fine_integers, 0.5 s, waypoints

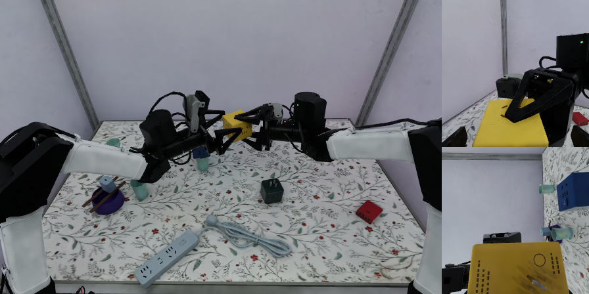R 401 -31 238, 28 96 -10, -4 -9 -99, 60. L 388 -2 263, 46 -88 13, -89 -45 4, 93. Camera -162 1 650, 76 3 -65, 2 -100 -2
40141,-3132,23783,-16580,2481,-1997,5978,38750,-174,26279,14414,-8405,16020,9273

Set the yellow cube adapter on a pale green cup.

40141,-3132,23783,-16641,2489,-2064,4419,40332,-2040,23894,15209,-8508,15669,9380
